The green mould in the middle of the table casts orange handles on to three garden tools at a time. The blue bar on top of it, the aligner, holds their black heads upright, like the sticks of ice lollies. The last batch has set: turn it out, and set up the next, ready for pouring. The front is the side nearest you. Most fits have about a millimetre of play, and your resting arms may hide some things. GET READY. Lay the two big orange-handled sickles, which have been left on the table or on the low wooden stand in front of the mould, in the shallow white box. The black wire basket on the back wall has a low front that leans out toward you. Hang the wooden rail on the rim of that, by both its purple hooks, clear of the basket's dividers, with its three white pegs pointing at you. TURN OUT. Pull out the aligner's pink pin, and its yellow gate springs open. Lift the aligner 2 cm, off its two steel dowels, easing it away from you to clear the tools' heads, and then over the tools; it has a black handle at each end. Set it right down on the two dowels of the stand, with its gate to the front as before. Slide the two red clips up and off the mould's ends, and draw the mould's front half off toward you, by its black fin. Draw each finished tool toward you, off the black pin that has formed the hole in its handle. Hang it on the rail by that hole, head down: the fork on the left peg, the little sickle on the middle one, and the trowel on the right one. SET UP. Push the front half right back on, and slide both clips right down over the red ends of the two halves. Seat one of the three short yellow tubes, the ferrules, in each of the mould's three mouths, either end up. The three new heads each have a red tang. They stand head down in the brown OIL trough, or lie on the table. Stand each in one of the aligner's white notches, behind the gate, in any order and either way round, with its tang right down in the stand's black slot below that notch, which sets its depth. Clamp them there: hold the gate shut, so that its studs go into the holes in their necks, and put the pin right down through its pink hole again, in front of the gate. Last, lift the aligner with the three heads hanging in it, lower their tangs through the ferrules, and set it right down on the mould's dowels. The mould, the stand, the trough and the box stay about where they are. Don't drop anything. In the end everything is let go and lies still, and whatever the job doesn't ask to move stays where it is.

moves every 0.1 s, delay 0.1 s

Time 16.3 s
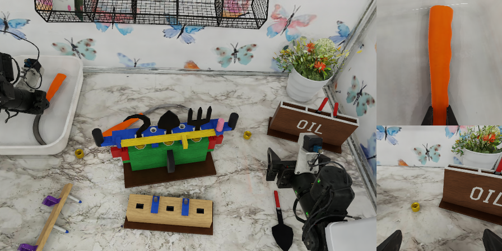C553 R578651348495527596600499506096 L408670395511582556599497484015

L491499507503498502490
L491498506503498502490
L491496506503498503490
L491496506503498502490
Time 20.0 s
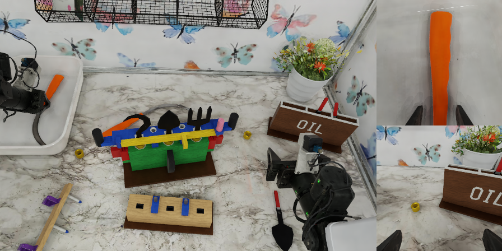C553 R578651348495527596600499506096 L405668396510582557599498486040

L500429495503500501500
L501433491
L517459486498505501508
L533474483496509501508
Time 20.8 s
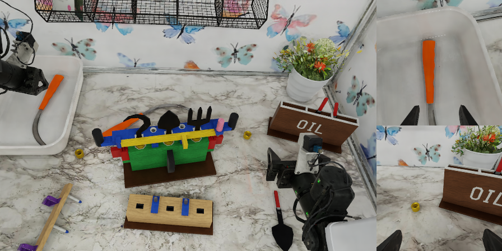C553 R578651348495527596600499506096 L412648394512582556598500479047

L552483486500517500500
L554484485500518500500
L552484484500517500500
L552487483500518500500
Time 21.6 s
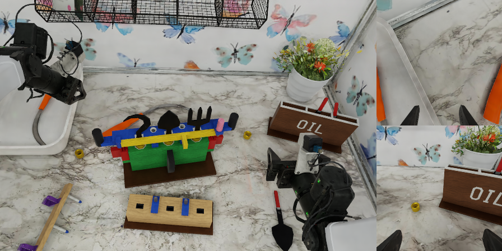C553 R578651348495527596600499506096 L439650389524584548588501453047

L548500484500516499500
L548502486500516499500
L546505488501516499500
L543509489500515499500
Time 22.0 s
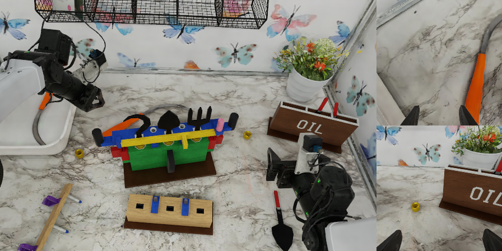C553 R578651348495527596600499506096 L452653386530585543581501441047

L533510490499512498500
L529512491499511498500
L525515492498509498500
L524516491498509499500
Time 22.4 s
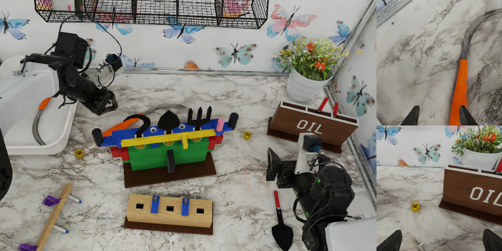C553 R578651348495527596600499506096 L461654385534585541575502434047

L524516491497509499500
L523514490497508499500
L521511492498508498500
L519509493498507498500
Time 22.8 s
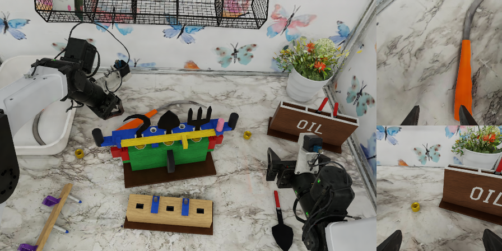C553 R578651348495527596600499506096 L465658384535586538572502430047

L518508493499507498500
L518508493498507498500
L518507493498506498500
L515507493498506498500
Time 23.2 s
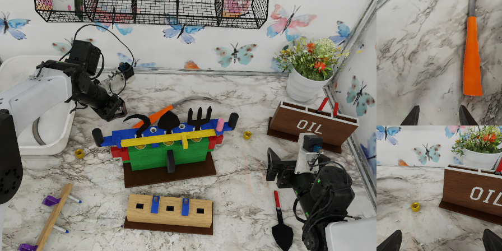C553 R578651348495527596600499506096 L467659383536586537570502428047

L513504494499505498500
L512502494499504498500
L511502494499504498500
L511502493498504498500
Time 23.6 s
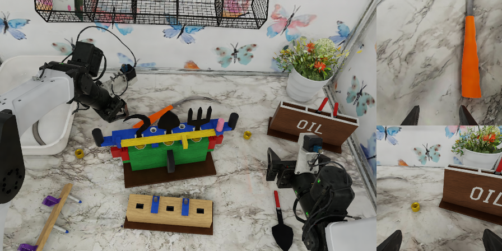C553 R578651348495527596600499506096 L468660383536586537569502428047

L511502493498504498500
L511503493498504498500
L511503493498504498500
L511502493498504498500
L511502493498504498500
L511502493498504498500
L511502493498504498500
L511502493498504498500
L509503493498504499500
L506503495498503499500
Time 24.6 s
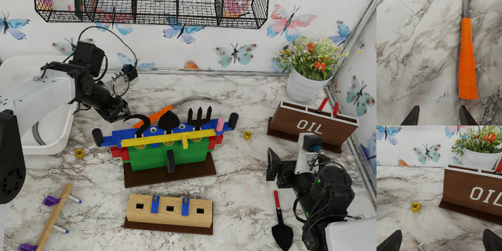C553 R578651348495527596600499506096 L470660383538585536568501427047

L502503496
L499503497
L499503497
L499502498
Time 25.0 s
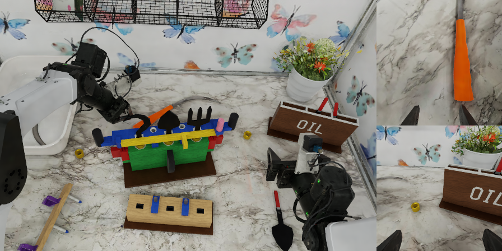C553 R578651348495527596600499506096 L471660382539585535566500425047

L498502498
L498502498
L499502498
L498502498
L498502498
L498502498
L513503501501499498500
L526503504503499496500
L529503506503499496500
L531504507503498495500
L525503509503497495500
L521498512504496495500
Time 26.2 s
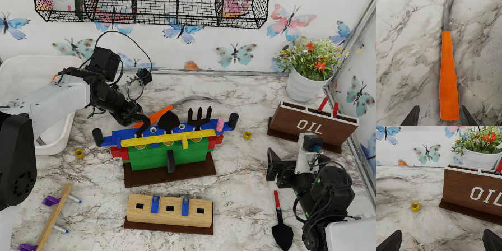C553 R578651348495527596600499506096 L481662382542583535565500424047

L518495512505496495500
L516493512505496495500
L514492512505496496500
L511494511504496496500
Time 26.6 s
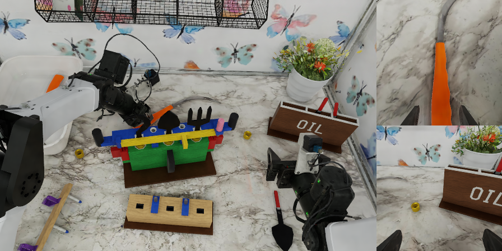C553 R578651348495527596600499506096 L486663383545581538565499424047

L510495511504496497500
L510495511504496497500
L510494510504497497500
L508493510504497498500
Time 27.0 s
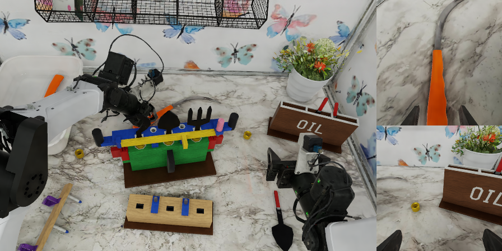C553 R578651348495527596600499506096 L489663384546579539566498425047

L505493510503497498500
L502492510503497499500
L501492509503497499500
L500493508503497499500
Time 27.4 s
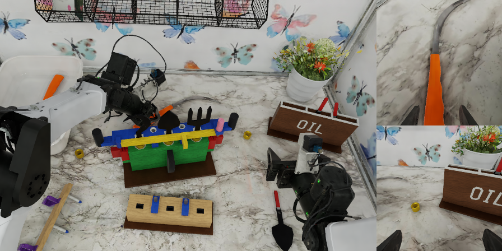C553 R578651348495527596600499506096 L491663385547579540566498425047

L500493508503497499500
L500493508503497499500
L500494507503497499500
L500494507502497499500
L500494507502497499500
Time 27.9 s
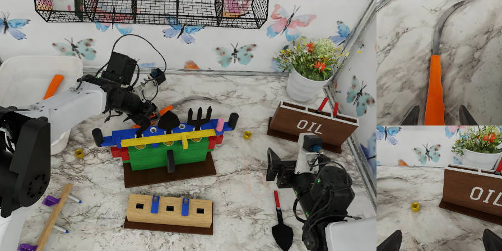C553 R578651348495527596600499506096 L491663385547578540566499425047

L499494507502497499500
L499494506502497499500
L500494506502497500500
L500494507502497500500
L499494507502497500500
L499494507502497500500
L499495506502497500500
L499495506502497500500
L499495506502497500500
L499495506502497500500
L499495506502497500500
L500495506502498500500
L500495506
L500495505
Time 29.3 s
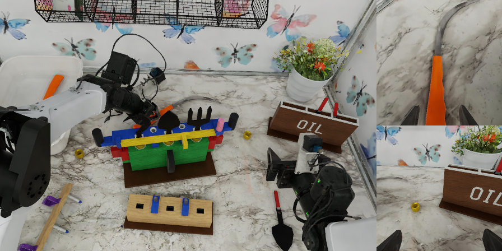C553 R578651348495527596600499506096 L491662386547578541567499426047

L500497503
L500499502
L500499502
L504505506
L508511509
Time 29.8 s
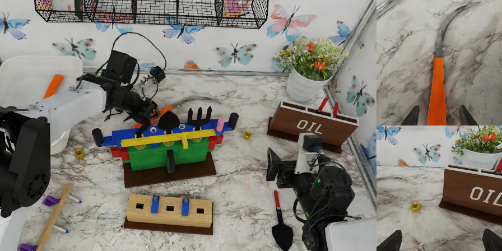C553 R578651348495527596600499506096 L491662386547578542567499426047

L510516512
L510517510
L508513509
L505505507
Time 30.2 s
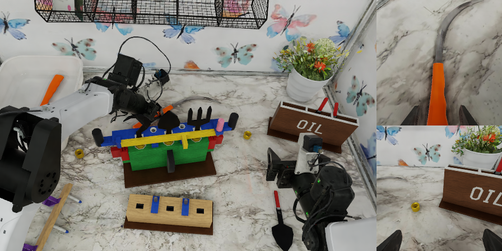C553 R578651348495527596600499506096 L494667389547578541567499426047

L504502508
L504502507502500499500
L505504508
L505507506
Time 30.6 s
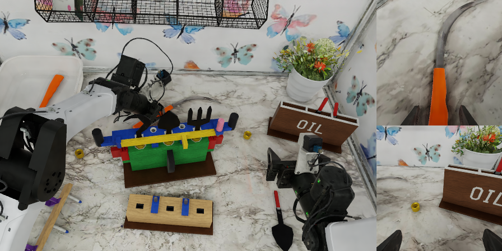C553 R578651348495527596600499506096 L495669390547578542567499426047

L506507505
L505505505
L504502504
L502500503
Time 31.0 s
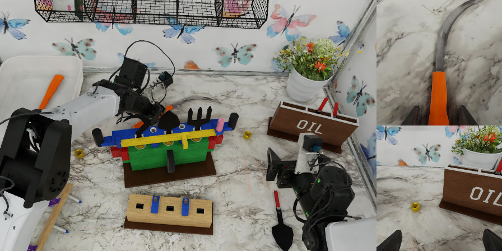C553 R578651348495527596600499506096 L496671391547578542567499426048

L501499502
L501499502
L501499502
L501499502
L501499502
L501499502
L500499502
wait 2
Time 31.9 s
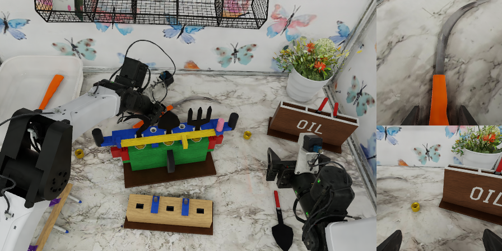C553 R578651348495527596600499506096 L496671392547577542567499426048

hold
R494498497501497497460 L500501501500501500460
R488496493502493495460 L500501501500500500460
R479492488504488490460 L500501500500500500472
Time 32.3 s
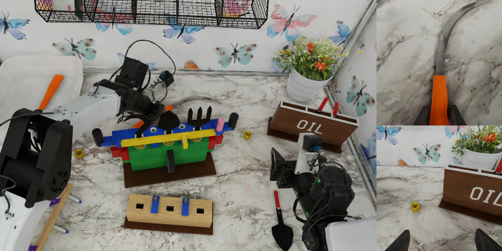C553 R578651348494527596600499506067 L497671392547577542567500426024

R470487484506483487477 L499501499500500501482
R464484482508480485486 L499487498500500500482
R463484481508479484500 L499473498499500500482
R464488481507479484500 L494460497499499500490
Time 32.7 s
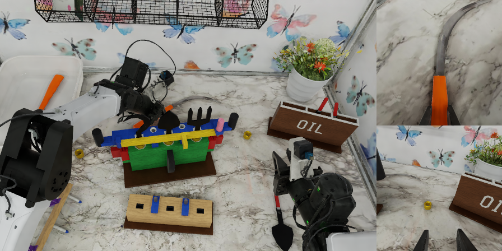C553 R571647343483522596597487520034 L497671392547577542567500426019

R466491482506480484500 L489448497500497500490
R473497485503484486500 L487453495500497500490
R475500486502486487500 L475454493500494500490
R476501485501486488500 L464451495502490499490
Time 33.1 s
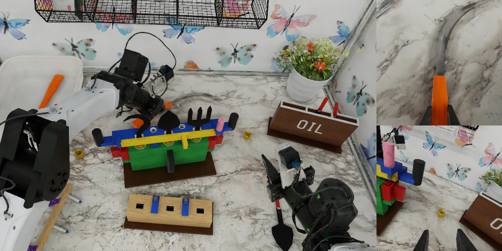C553 R562642339469517594589472535034 L496665392546579541568498427019

R475501484501486488500 L453451496503487499490
R475501484501486488500 L446456496502485499490
R475502484501486488500 L447460498503485499490
R475503484501486488500 L449465497503486499490
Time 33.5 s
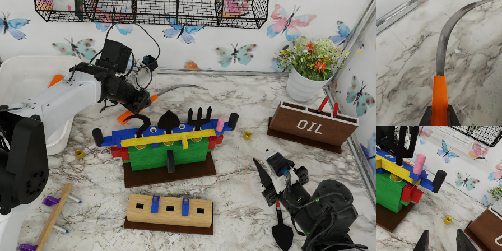C553 R555639336459517590581461544034 L484656390541579545576498435019

R482504488500489491500 L464471497503490499490
R481502488501489491500 L465470497504490499490
R480501488501488490500 L462469496504489499490
R475498487502486489500 L454468494504487499490
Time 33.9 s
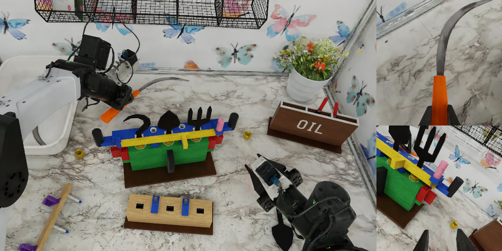C553 R549639332451519585572453551034 L472653389535580549583498444019

R481497491502489492500 L462469497505489499490
R481496491502490491500 L460469498505488499490
R479497490502489491500 L460472496505488499490
R474495488504487490500 L454474493504487499490
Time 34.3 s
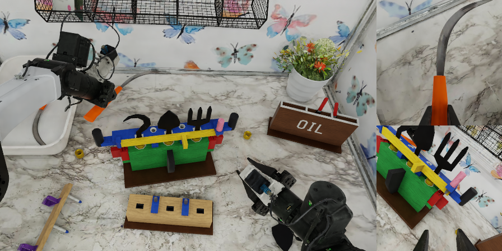C553 R543639328444521580561446557034 L461649389529579553589498454019

R481496492503490492500 L462476495504489499490
R481498492503490491500 L459475496504489500490
R479497491503489491500 L459476495504488500490
R473495488504487490500 L454478492504487500490
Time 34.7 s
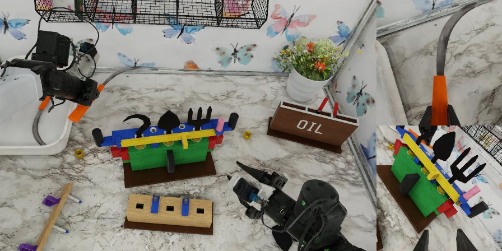C553 R537638325438524575550439561034 L449648388523579556593498464019

R480495491503490492500 L462479493504489500490
R480497491503490492500 L460479494504489500490
R478498491504490491500 L459480494504488500490
R472497488504488490500 L454481492504487500490
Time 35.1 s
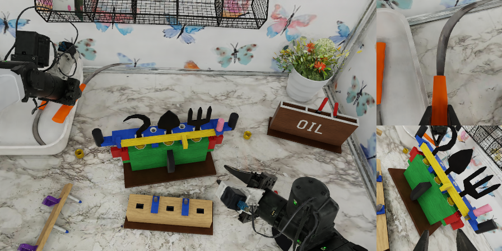C553 R531637322432526568538434564034 L438647387516580558597499475019

R479499492503492492500 L462482492504489500490
R480501493503492491500 L461481493504489500490
R479504493503492490500 L461480492504489500490
R472504491504490489500 L455481491504487500490
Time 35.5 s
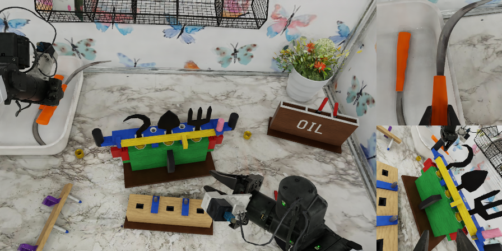C553 R523636318426529560525429565034 L426647386510580560599499486019

R479502494503493492500 L463481492504489500490
R479504495503493491500 L461481492504489501490
R476504494504492491500 L461482492504488501490
R468505491505490489500 L455482491504487501490
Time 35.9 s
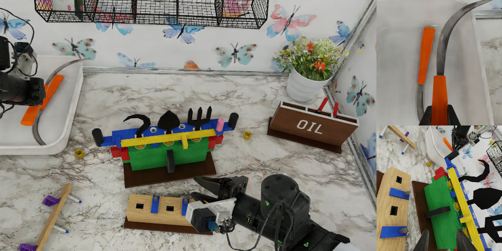C553 R515638315422533554513425565034 L414647385503580560600498497019

R476504494504493492500 L462482491504489501490
R475506494504492491500 L460484491504489501490
R470508493504491490500 L461487491504488501490
R465508491505490489500 L462488491504488501490
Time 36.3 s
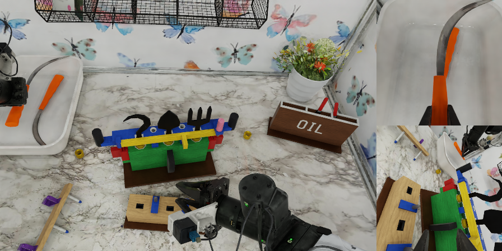C553 R506639312420538547500422563034 L403647383496579561600498508019

R462509489505489489500 L470499492503491501490
R463510490506489488500 L481509493503494501490
R464510491505489489500 L492515495502497501490
R463511490505489488500 L495519496
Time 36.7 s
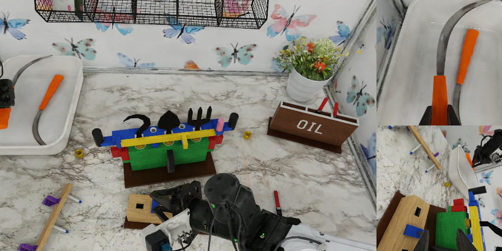C553 R494642308418544537484420558034 L395649382491579561599499516019

R463512488506488488500 L495520499502499501490
R464513488505489488500 L496522499
R464514488505488487500 L496527498
R464515488505488486500 L496529498
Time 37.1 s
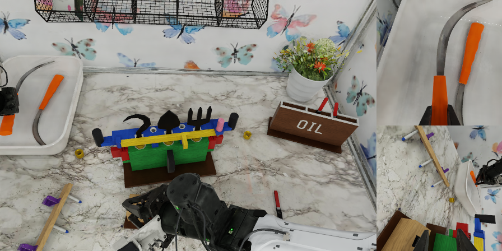C553 R481644304418550529469419550034 L395655382491578562599499517019

R466515488505488487500 L496525498
R466517486505488486500 L496525498
R466519485505487486500 L496525498
R467518485504488486500 L495524499
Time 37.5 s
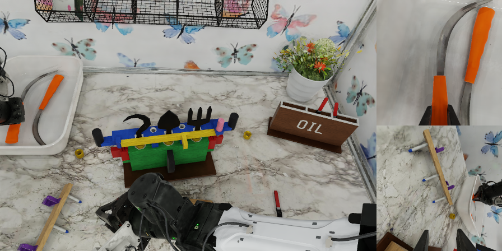C553 R468646300420556522455420541034 L395664382491578561599498517019

R467519485505487486500 L495516498
R468520485504487485500 L496509497
R470520486504488485500 L497505494
R482518488503491488500 L497503494
